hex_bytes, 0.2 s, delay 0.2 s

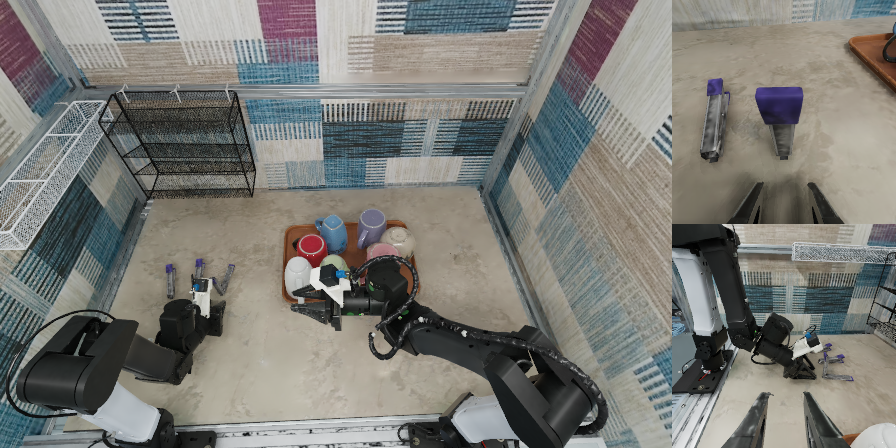R -86 653 340, -100 6 4, 4 0 100, 28. L -330 862 441, 10 52 85, 99 1 -13, 35. Camera 883, -1 77 64, 100 2 0

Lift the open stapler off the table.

800800800800800800B257BF80382180080B7F69C3
